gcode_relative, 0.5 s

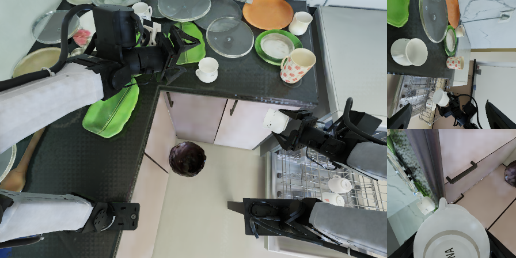R 287 -270 28, 67 53 -53, -65 5 -76, 75. L 400 25 192, 48 -78 -39, 8 -41 91, 92. Camera 54 -3 553, 36 2 -93, 2 -100 -1

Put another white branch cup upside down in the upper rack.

T1 G91 G1 X-51.5 Y-129.3 Z-47.3 A-11.2 B12.4 C-16.4 S71.2
T2 G91 G1 X41.5 Y-25.8 Z-7.8 A26.4 B-3.7 C-9.8 S91.7
